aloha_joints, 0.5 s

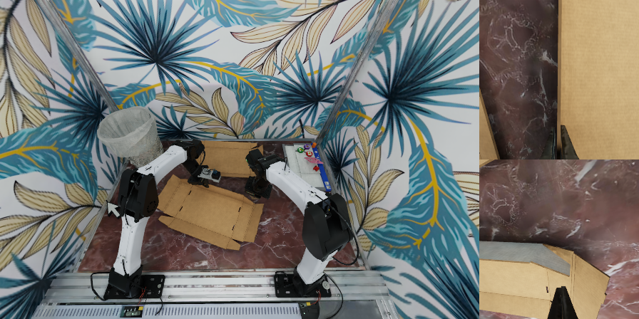R joints 25 102 83 -64 -6 46, 311 -137 104, 4 15 -99, -36 -92 -15, 0. L joints -21 133 116 -74 24 87, 394 82 54, -18 -37 -91, -94 32 6, 3. Camera -38 -64 798, 62 -1 -78, -1 -100 1
[-0.365, 2.329, 2.031, -1.294, 0.422, 1.521, 0.03, 0.439, 1.786, 1.452, -1.125, -0.109, 0.807, 0.00]

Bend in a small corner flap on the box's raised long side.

[-0.354, 2.354, 2.048, -1.325, 0.431, 1.585, 0.00, 0.435, 1.795, 1.417, -1.058, -0.109, 0.811, 0.00]
